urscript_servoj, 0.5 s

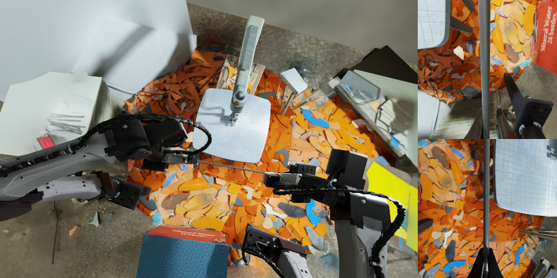R joints 3 68 58 -67 -26 -98, 224 -224 56, 19 45 -87, 94 16 29, 5. L joints -46 80 69 -75 2 33, 163 127 43, 2 -8 -100, -98 -18 0, 14. Camera 109 -34 655, 25 8 -97, 32 -95 0
servoj([0.0448, 1.1944, 1.0206, -1.1623, -0.4594, -1.7060]) # right
rq_move(240) # right
servoj([-0.8104, 1.4013, 1.2017, -1.3005, 0.0426, 0.5799]) # left
rq_move(215) # left

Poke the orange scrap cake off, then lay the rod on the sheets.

servoj([0.0453, 1.1959, 1.0221, -1.1662, -0.4633, -1.7097]) # right
rq_move(255) # right
servoj([-0.8097, 1.4016, 1.2206, -1.3304, 0.0411, 0.5865]) # left
rq_move(152) # left
